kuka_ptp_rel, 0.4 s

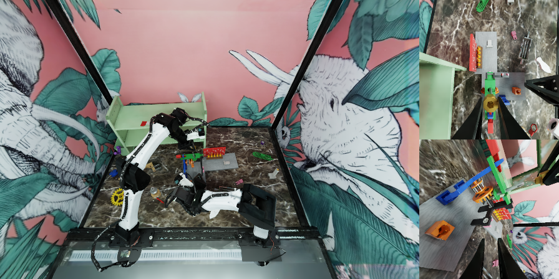R joints 71 103 59 -18 63 -5, 263 -6 119, 92 -9 -39, 31 -46 83, 19. L joints -28 126 137 -84 24 52, 389 25 217, 4 -49 -87, -99 -12 2, 22. Camera -106 -46 891, 63 -2 -77, -1 -100 2

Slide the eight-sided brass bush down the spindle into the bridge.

R: PTP_REL {A1 -0.01, A2 -0.04, A3 -0.03, A4 0.09, A5 0.04, A6 -0.09}
R: GRIP(19.0)
L: PTP_REL {A1 0.66, A2 -1.11, A3 -2.98, A4 1.84, A5 1.07, A6 0.34}
L: GRIP(0.0)
